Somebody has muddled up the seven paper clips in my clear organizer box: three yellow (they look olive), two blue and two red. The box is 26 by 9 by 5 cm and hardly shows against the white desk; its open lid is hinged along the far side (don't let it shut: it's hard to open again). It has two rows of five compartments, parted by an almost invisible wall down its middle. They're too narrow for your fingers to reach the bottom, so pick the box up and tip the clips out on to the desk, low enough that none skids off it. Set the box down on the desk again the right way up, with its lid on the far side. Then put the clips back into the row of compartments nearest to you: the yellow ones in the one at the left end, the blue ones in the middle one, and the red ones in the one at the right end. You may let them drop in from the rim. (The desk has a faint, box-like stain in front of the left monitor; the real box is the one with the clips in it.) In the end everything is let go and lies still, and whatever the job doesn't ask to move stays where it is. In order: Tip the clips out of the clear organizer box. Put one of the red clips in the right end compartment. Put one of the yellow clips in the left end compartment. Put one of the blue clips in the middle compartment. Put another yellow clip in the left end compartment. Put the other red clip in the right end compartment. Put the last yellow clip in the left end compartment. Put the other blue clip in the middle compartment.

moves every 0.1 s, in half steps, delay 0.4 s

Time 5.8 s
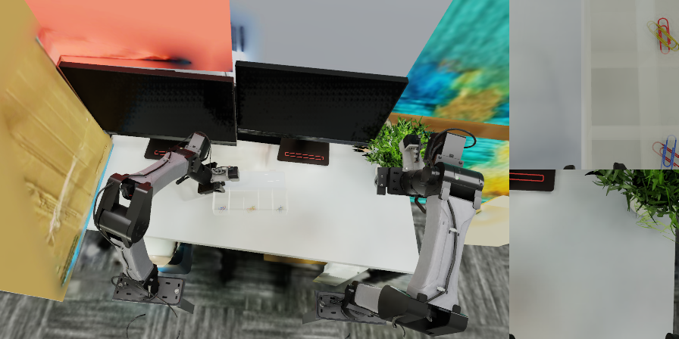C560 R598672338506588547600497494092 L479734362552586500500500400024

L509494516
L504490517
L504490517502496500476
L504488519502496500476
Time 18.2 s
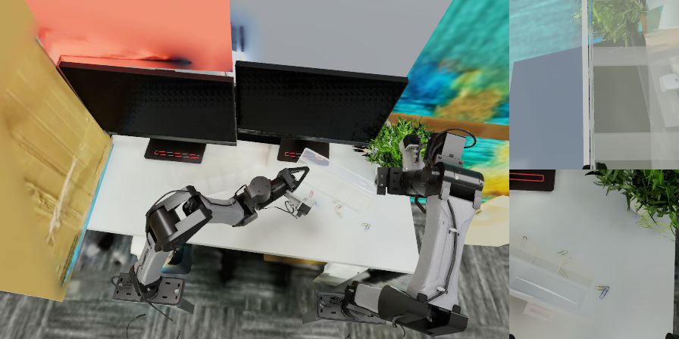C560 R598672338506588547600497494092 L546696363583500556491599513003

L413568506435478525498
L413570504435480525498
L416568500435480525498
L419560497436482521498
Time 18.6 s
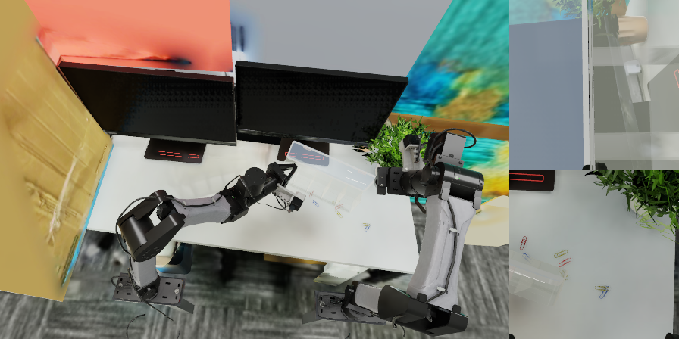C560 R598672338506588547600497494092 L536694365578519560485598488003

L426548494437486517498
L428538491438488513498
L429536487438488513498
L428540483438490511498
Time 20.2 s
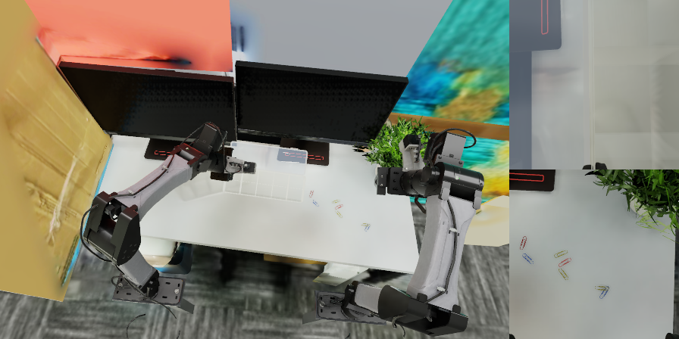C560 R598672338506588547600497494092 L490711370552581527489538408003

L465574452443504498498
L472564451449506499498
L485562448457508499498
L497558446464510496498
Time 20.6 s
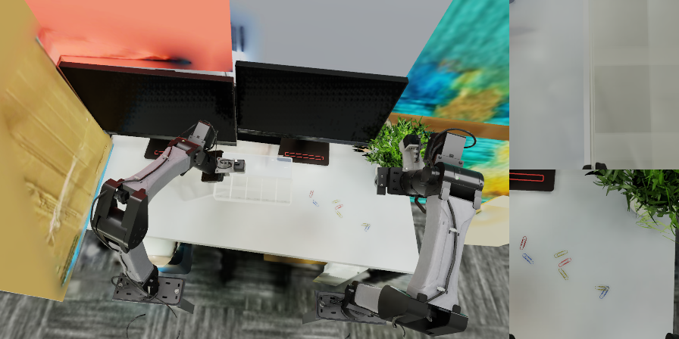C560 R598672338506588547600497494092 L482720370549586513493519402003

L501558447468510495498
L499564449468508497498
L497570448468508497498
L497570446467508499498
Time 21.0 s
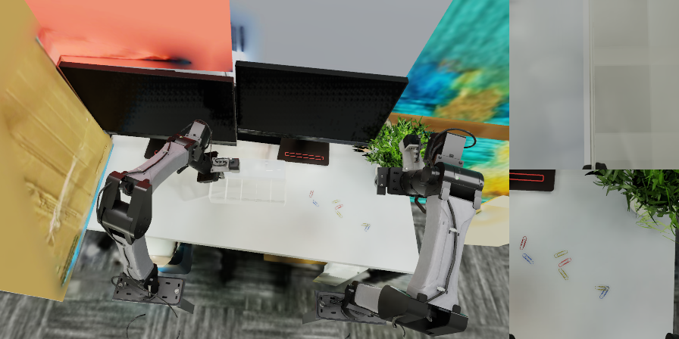C560 R598672338506588547600497494092 L479725370549587507494511401003

L495570446467508499498
L495570446467508499498
L495566446467508499498
L496564444467508499498
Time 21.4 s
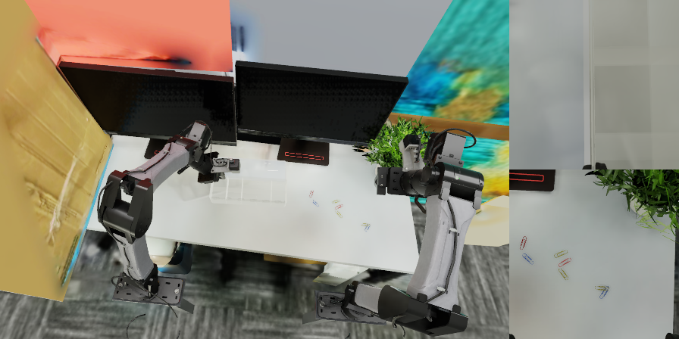C560 R598672338506588547600497494092 L479727370549587507494511401003

L496562444468508497498
L496560444468508497498
L496558444467508499498
L496554444467508499498
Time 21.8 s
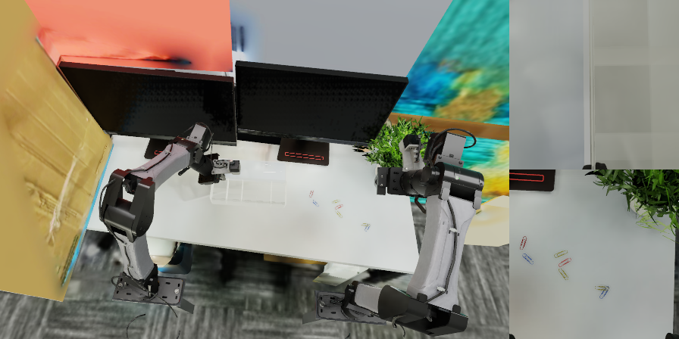C560 R598672338506588547600497494092 L479729371549587507494511401003

L494554443467508499498
L494554443467508499498
L494554443467508499498
L493548447469506500498
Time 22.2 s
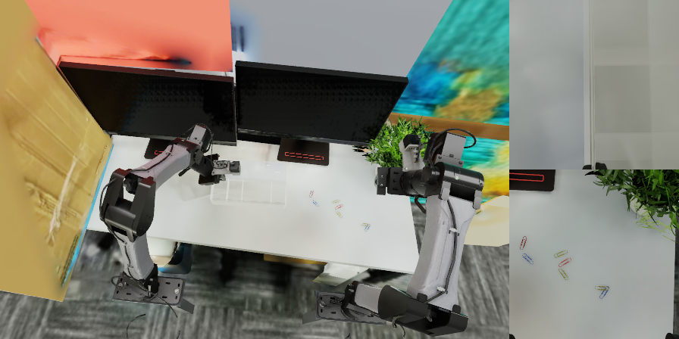C560 R598672338506588547600497494092 L479730371550586507494511401003

L493530458476504499498
L494508470486502499498
L495504476489502502498
L497502485493500503498
L498500491
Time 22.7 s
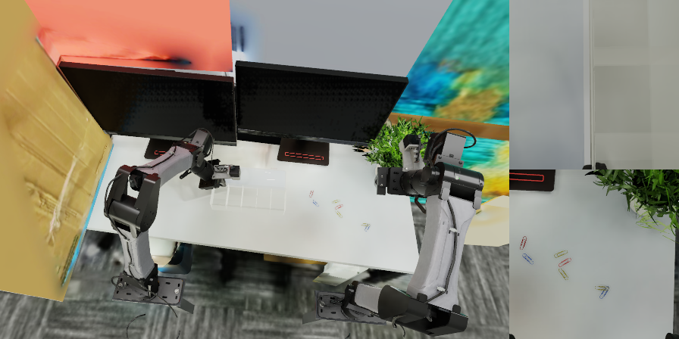C560 R598672338506588547600497494092 L480736367551586498491503400004

L497500493
L497500493
L497500495
hold
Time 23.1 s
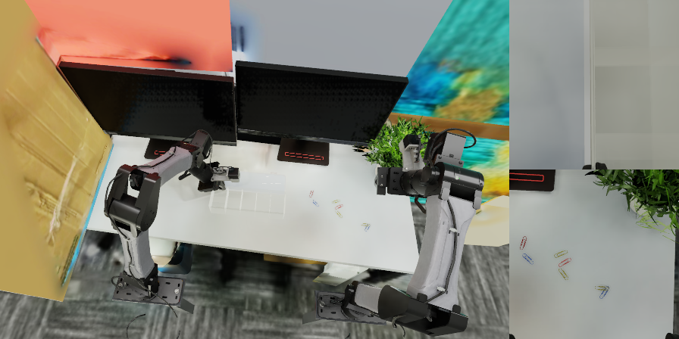C560 R598672338506588547600497494092 L479736365551586495490500400004

hold
hold
R483522511496502501491 L498498498500500502515
R469546522491506504491 L500496500500500500515
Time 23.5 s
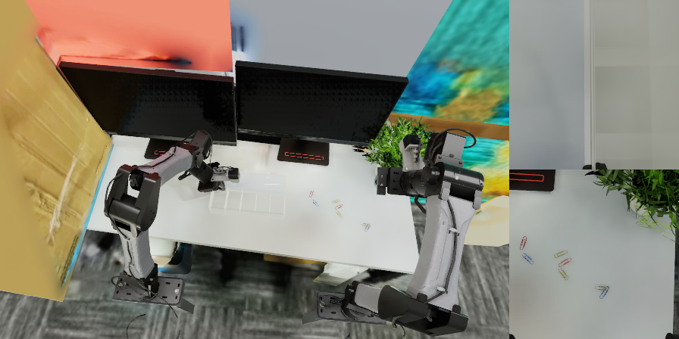C560 R598672338506588547600497494092 L479736364551586494490499400003

R456568532487510505494 L501494504502500498511
R471556531489512502500 L504494511
R476554536492516500490 L503494513506500499500
R475556540492518500490 L503494515508500500500
R466568542489518502495 L501496515508500500500
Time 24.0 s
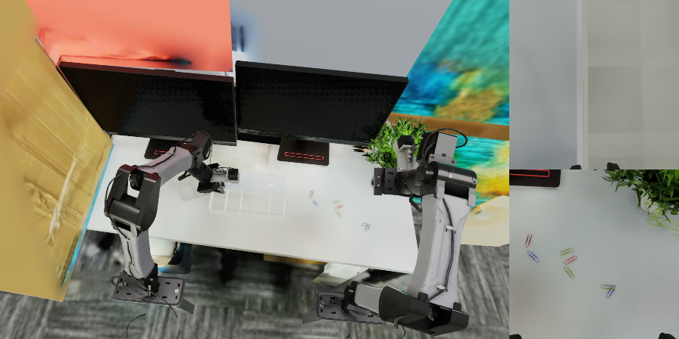C560 R593677339503590543600499495084 L479736362551586491490496401017

R476558536492516500500 L503494515508500500500
R476558536492516500490 L503494515508500500500
R472560537492516500490 L503494515508500500500
R463570541487516501494 L501496515508500500500
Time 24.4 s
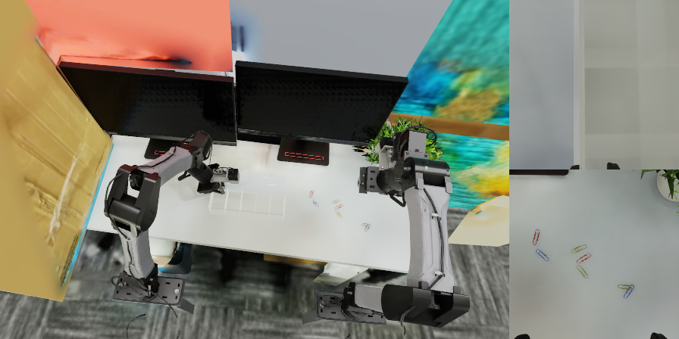C560 R586687344502593536600501491074 L479736362551586491490496401017

R472562533490514500500 L501496515508500500500
R472562533490516500490 L501496513506500499500
R471562533490516500490 L500496508
R461572537488516499495 L499496506
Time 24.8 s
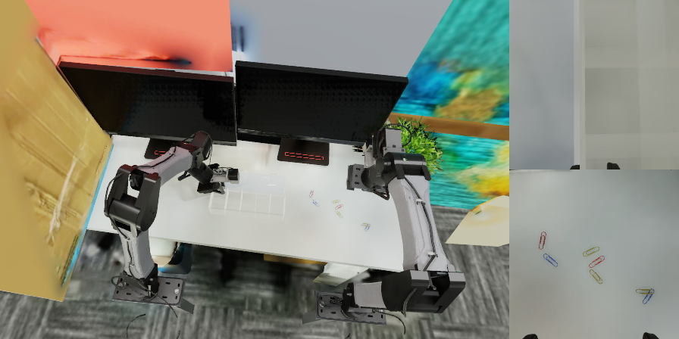C560 R580696349502595530599502487065 L479736363551585492490496401017

R469562530490514500500 L499496504
R469562528490514500490 L497496503
R469564530488516499490 L497494503
R460576534485514501495 L499492504
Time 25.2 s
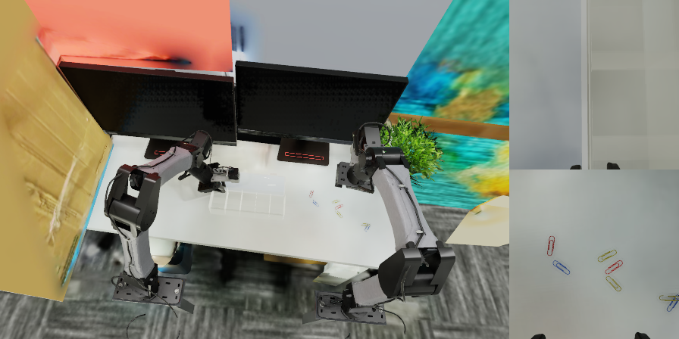C560 R575703353501597525598503483055 L479736364552585493490498401017

R467562528488512499500 L500490502
R467552532492512500490 L498484502
R463548537495514503490 L497476503
R456560542491514502494 L496470501
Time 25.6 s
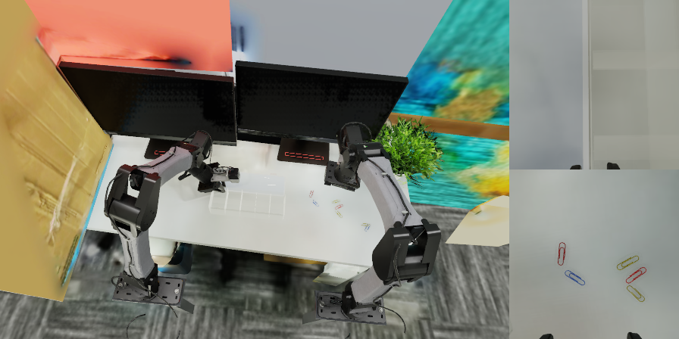C560 R569714357501599517597503478046 L479736364551586493490498400017

R463554531491512502500 L494474499
R471562520491510504500 L489466494
R478568516493510505500 L485458493
R481582514491510504500 L483446494
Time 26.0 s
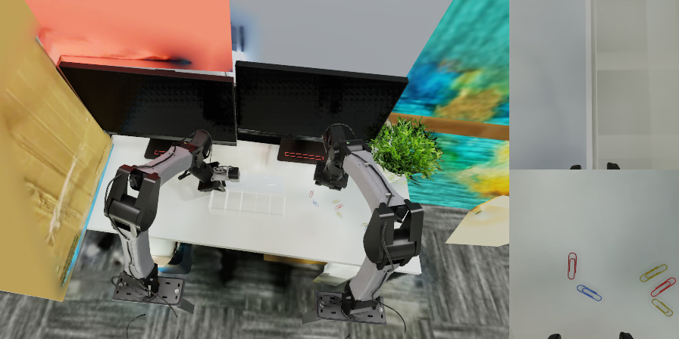C560 R563724362501599511596502473036 L480734365552585495490500400017

R482576506489508504500 L485456493
R484554497491506504500 L485444485495496503500
R488530491493502503500 L485432474493494503500
R490518490493502503500 L485424474493490503500
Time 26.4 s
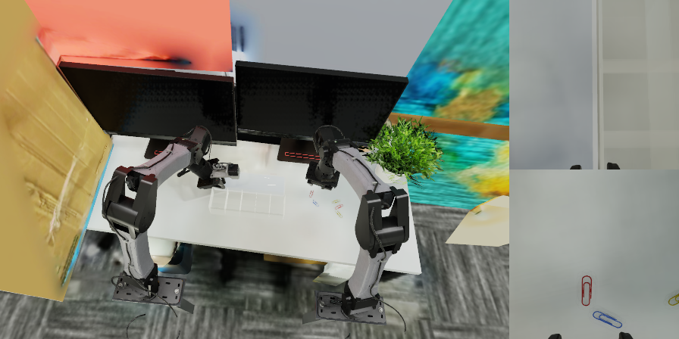C560 R561733366501600509595502469036 L479728366552585496491501400017

R491516486494502501500 L475418474493476503500
R491516484492500500500 L465422472491460502500
R491518484492500500500 L449432471489448504510
R493516484492500500500 L440440473489444504510
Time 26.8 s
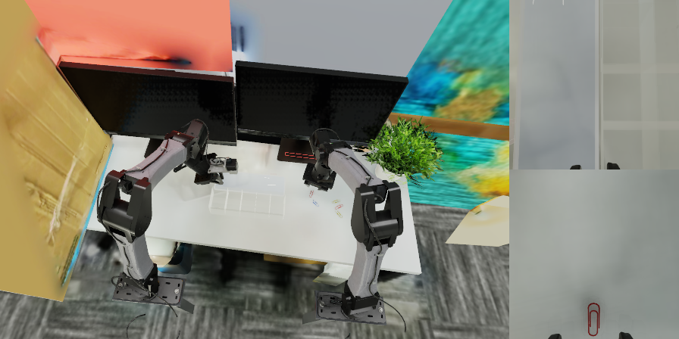C560 R561736367500600508595502467036 L478719365552585498492503400017

R497516487494502501500 L429460470485442503512
R500512492 L425476470481440502507
R501506496 L420484471481440502511
L422480471483440503508
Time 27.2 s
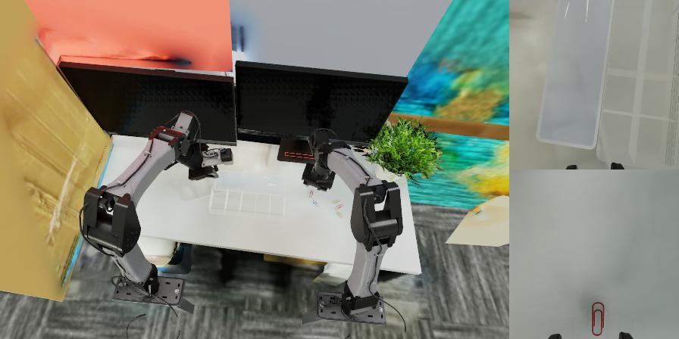C560 R559737366500600508595503467036 L473704364553584512511507401027

L424478472485440503512
L424476473485440503508
L424478473485440503511
L421480475485440501508
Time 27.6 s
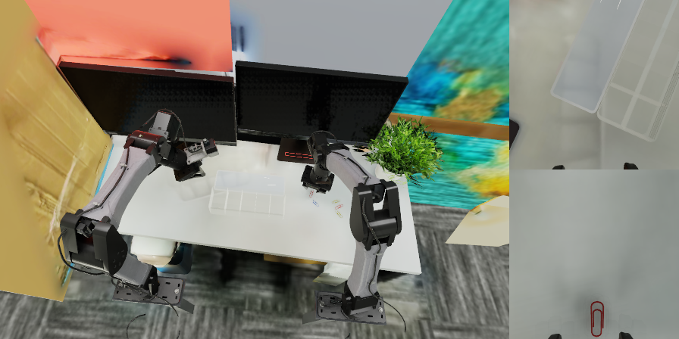C560 R559739365500600506594502467036 L462696361548584524539504408041

L423474477487442501512
L423468479490442500508
L424462482492442500511
L424456482494442501507
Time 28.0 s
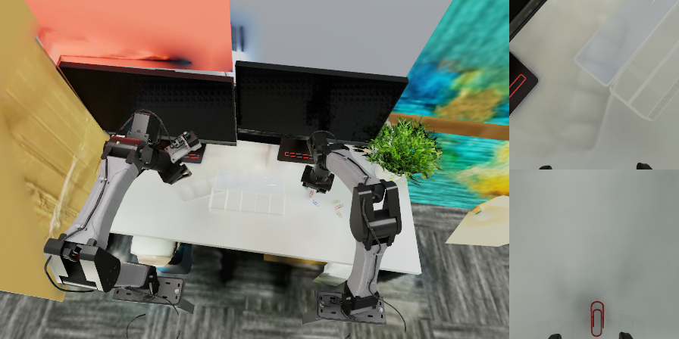C560 R559739365500600506594502467036 L451690358539585535563503422055

L424454482496442501511
L422456481496442501508
L427460480494444501512
L436466482494450501508
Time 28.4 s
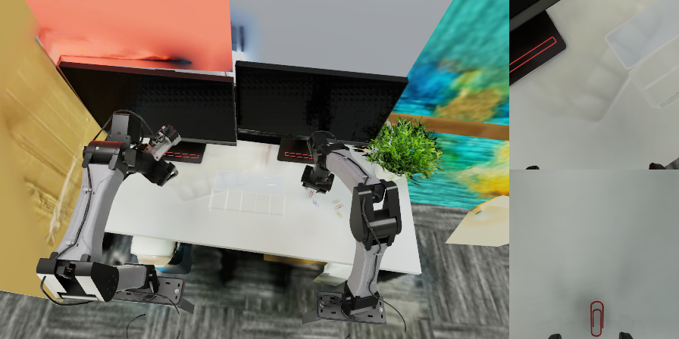C560 R559739365500600505594502467036 L439683356529586543582501443070

L446474484494456501500
L464488488494470501500
L467490491496474501507
L469490493496476501507
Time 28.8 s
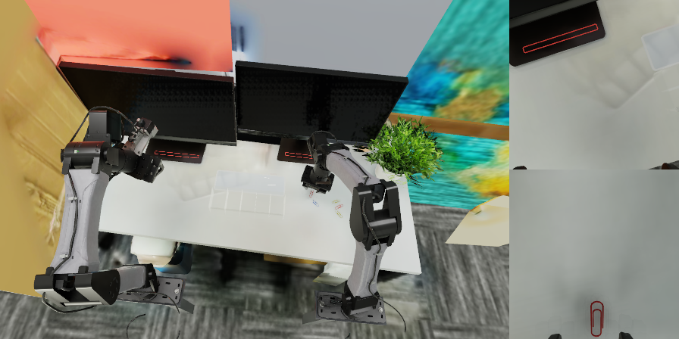C560 R559739365500600505594502467036 L428676354516586549594501466085

L468486495498478502500
L470488498498480502500
L474492498496482501500
L474494498496482501500
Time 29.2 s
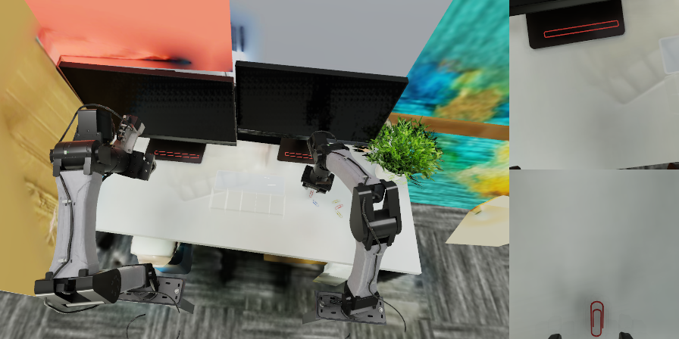C560 R559739365500600505594502467036 L424673352511586549598500478091

L475496501496482501500
L475500503495484503500
L481502504495486503500
L485504505496490501500
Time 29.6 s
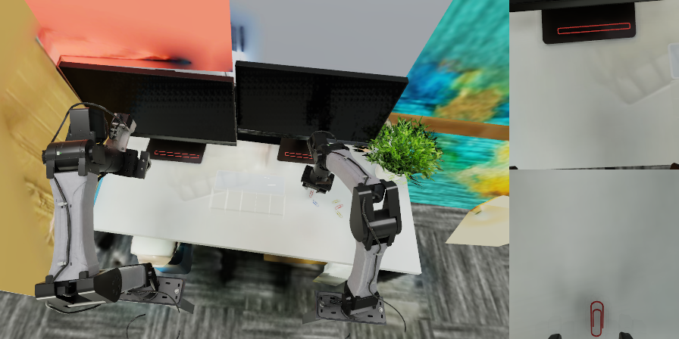C560 R559739365500600505594502467036 L421670351507586551599500486091

L486506507496492501500
L488508508496494501500
L488508508496494501500
L490506508496494501500
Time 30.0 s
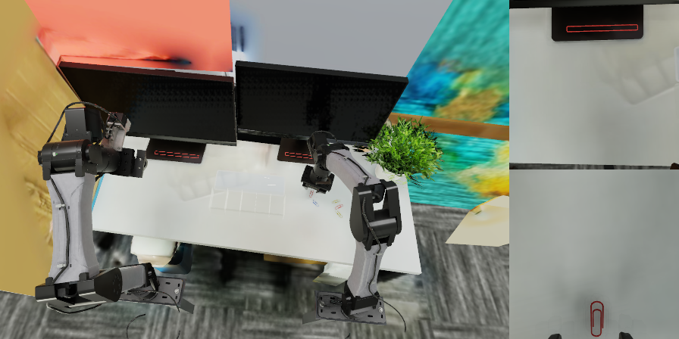C560 R559739365500600505594502467036 L420669350505586551599501490091

L490506508496496501500
L494504507
L496504501
hold
hold
